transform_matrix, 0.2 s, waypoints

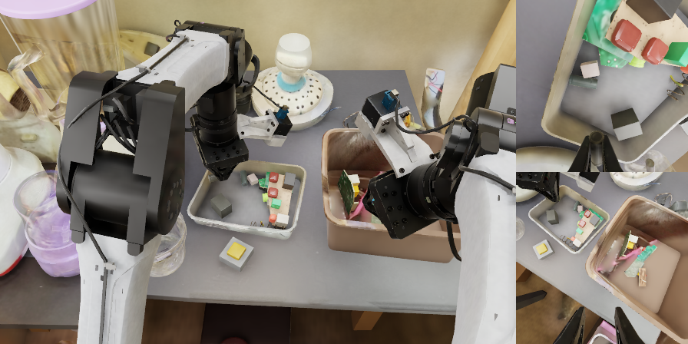R 271 -180 192, 49 26 -83, 45 -89 -1, 29. L 423 27 60, -2 1 -100, -95 -31 2, 12. Camera -57 -20 665, 62 -2 -78, -3 -100 0
right matrix: 0.745 0.451 0.492 0.271 0.367 -0.893 0.262 -0.180 0.557 -0.015 -0.830 0.192; gripper: 0.029
left matrix: 0.307 -0.952 -0.021 0.423 -0.952 -0.307 0.006 0.027 -0.012 0.018 -1.000 0.060; gripper: 0.012

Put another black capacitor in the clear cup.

right matrix: 0.744 0.451 0.493 0.271 0.367 -0.893 0.262 -0.180 0.558 -0.014 -0.830 0.192; gripper: 0.030
left matrix: 0.307 -0.952 -0.009 0.422 -0.952 -0.307 0.005 0.029 -0.007 0.007 -1.000 0.073; gripper: 0.008
